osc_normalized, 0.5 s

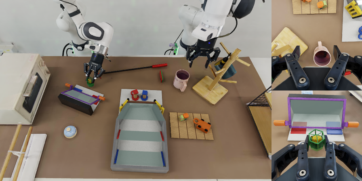R 407 -268 68, 73 -33 -61, -39 -92 3, 36. L 480 306 271, 18 -1 -98, -8 -100 0, 73. Camera 1060 -9 886, -58 1 -82, 1 100 1

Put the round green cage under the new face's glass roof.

[0.001, -0.002, -0.005, 0.009, -0.007, 0.001, 1.00, 0.000, 0.000, 0.000, 0.000, 0.000, 0.000, -0.65]
